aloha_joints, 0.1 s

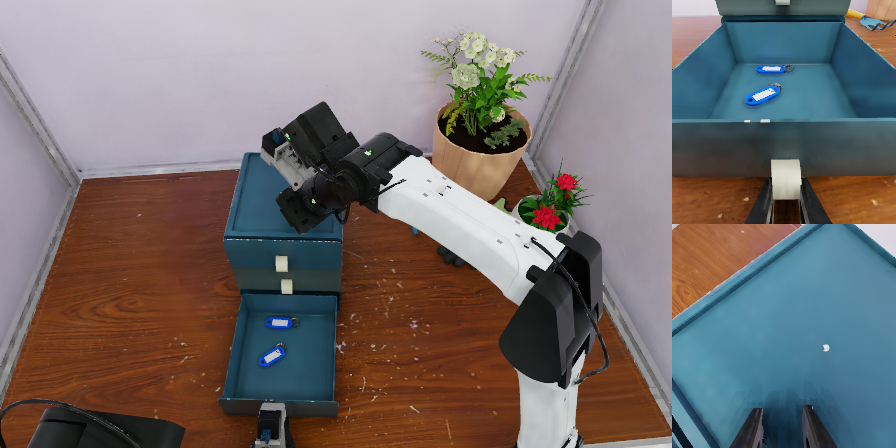R joints 43 109 111 -51 -1 0, 383 29 237, 48 42 -77, 66 -75 0, 25. L joints -100 104 36 -32 -69 -101, 116 72 22, 93 -11 -36, -12 -99 0, 18. Camera -115 4 776, 65 -6 -76, -9 -100 0
[-1.754, 1.820, 0.633, -0.554, -1.210, -1.754, 0.20, 0.743, 1.903, 1.935, -0.895, -0.010, 0.004, 0.27]

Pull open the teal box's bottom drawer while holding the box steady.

[-1.774, 1.825, 0.659, -0.652, -1.190, -1.819, 0.00, 0.740, 1.929, 2.001, -0.983, -0.003, 0.007, 0.27]
